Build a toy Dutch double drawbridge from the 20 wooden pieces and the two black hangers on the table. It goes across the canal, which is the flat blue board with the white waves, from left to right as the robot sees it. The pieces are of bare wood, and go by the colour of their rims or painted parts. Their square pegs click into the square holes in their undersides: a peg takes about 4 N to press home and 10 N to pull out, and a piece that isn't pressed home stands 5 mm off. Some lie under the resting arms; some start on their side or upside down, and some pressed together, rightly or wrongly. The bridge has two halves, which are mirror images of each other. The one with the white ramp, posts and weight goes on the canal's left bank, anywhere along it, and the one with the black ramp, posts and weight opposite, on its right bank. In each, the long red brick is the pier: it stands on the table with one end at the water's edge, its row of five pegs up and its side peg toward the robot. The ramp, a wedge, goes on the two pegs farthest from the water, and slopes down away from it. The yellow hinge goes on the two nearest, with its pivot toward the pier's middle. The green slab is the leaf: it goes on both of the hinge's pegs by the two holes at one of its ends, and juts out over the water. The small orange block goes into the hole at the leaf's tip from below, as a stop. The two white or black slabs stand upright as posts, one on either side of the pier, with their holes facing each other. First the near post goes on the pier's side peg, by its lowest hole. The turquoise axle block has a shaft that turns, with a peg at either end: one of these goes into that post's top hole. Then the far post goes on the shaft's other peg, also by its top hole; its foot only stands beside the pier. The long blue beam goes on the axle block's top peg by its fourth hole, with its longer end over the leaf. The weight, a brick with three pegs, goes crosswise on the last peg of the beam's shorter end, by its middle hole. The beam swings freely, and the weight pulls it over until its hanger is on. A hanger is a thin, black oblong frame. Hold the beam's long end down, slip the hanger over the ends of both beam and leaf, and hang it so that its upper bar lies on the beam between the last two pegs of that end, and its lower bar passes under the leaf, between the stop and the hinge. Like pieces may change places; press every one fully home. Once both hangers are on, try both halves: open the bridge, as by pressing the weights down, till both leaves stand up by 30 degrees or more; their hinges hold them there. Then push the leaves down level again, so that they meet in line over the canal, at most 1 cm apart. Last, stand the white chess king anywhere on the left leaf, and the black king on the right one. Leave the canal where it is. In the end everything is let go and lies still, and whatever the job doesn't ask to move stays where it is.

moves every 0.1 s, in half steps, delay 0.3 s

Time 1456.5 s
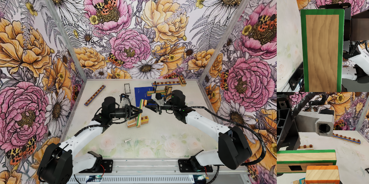C550 R514656354403516519517487598031 L508656340598514512516403484031

R489498500
R489498500
R489498500 L501500496
R489496500 L501500496
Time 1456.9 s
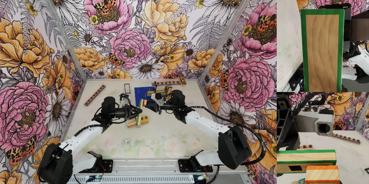C550 R514656354403516519517487598031 L508656340598514513516403484031

R489496497 L501500496
R489496497 L501500496
R489496497 L501500496
R489496497 L501500496
R489496497 L501500496
R490496496 L501500496
R492496494 L503500494
R493496496 L503500494
R494496494 L503500494
R496496496 L503500494
R496496496 L503500494
R496496496 L503500494
R496498496 L503500494
R496498496 L503500494
R497498494 L503500494
R497498494 L503500494
R497500492 L503500494
R497498492 L503500494
R499498490 L503500494
R499498490 L503500494
R500498489 L503500494
R501496490 L503500494
R501496490 L503500494
R501496490 L503500494
R503494492 L503500494
R503494492 L503500494
R503494492 L503500494
R504494493 L503500494
R504496493 L503500494
R504496493 L504500496
R506496494 L503500494
R506498494 L503500494
R506498494 L503500494
R506500494 L503500494
R507500493 L504500496
R507502493 L503500494
R507502493 L503500494
R507502490 L503500494
R507504490 L503500494
R507504490 L504500496
R509502489 L503498497
R509500489 L503498497
R509500489 L503498497
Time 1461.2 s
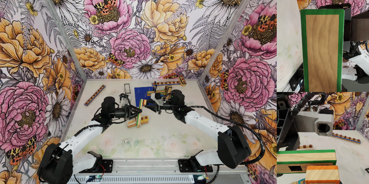C550 R513656354403516519517487598030 L508656340598514513516403484031

R509500489 L503498497
R510500487 L503498497
R510498487
R510498487
R509498489
R509496489
R509496489
R509494489
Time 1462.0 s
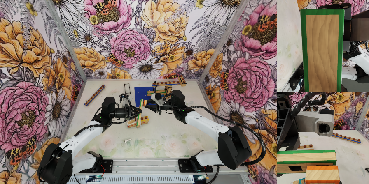C550 R514656354403516519517487598030 L508656340598514512516403484031

R510494490
R510492490
R511492492
R511492492
R513492493
R511492494
R510490493
R510490493
R509492494
R510492496
R510492496
R508492497
R508492497
R508494497
R507494499
R507496499
R507496499
R506496500
R506498500
R506498500
R506500500
R504500499
R504500499
R504502499
R506502500
R506502500
R506502500
